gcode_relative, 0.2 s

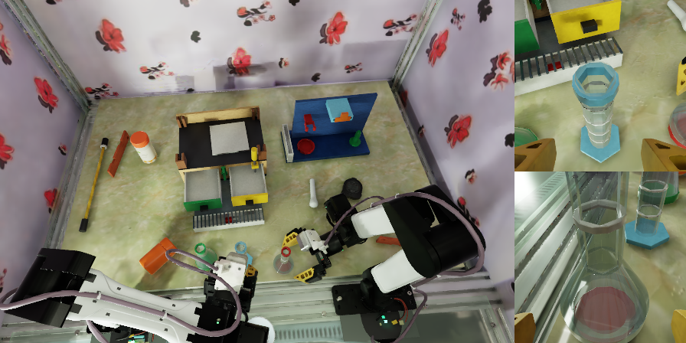R 99 -110 30, -25 90 -35, 97 26 -2, 77. L 72 28 112, 83 -24 -50, -28 -96 -1, 49. Camera -117 -19 841, 52 -2 -85, -7 -100 -2

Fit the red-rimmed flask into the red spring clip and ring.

T1 G91 G1 X-4.3 Y7.9 Z-1.5 A0.1 B-0.2 C0.3 S77.3
T2 G91 G1 X0.0 Y0.0 Z0.0 A0.0 B0.0 C0.0 S49.0
